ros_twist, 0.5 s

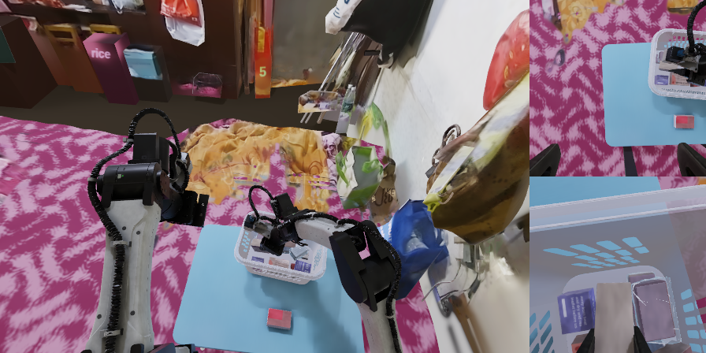R 394 83 86, 13 46 -88, 97 -24 2, 27. L 277 269 403, 44 -2 -90, -3 -100 1, 94. Camera -81 64 934, 68 4 -73, 10 -99 3

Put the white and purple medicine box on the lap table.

right_twist: {linear: {x: 0.002, y: 0.032, z: 0.250}, angular: {x: 0.30, y: -0.22, z: -0.20}}
right_gripper: {position: 0.023}
left_twist: {linear: {x: 0.000, y: 0.000, z: 0.000}, angular: {x: 0.00, y: 0.00, z: 0.00}}
left_gripper: {position: 0.094}
